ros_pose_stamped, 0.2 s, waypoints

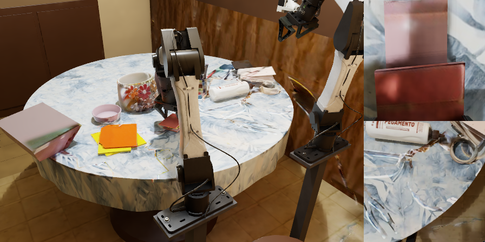R 273 -338 306, 44 3 -90, 1 -100 -2, 92. L 390 82 44, 7 -17 -98, -88 -48 2, 65. Camera -490 607 638, 73 -46 -51, -54 -84 0
right_pose: {position: {x: 0.2732, y: -0.3385, z: 0.3064}, orientation: {x: -0.974, y: -0.002, z: -0.226, w: 0.013}}
right_gripper: {position: 0.0922}
left_pose: {position: {x: 0.3899, y: 0.0819, z: 0.0437}, orientation: {x: 0.857, y: -0.506, z: 0.074, w: 0.058}}
left_gripper: {position: 0.0648}

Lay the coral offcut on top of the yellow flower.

right_pose: {position: {x: 0.2734, y: -0.3383, z: 0.3061}, orientation: {x: -0.974, y: -0.002, z: -0.226, w: 0.014}}
left_pose: {position: {x: 0.3989, y: 0.0796, z: 0.0518}, orientation: {x: 0.853, y: -0.509, z: 0.097, w: 0.064}}
left_gripper: {position: 0.0588}
